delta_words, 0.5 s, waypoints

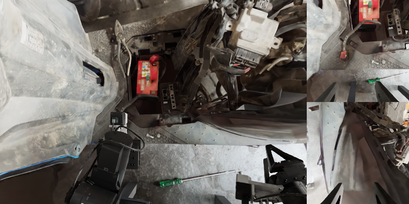R 252 559 -45, -13 69 71, -13 -73 68, 49. L -118 616 -8, 1 89 45, 100 1 -4, 59. Camera 774, -6 98 16, 100 6 0

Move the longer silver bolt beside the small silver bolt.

R right 0 tipaway 0 close 1 L right 2 up 1 away 3 tipaway 1 open 1
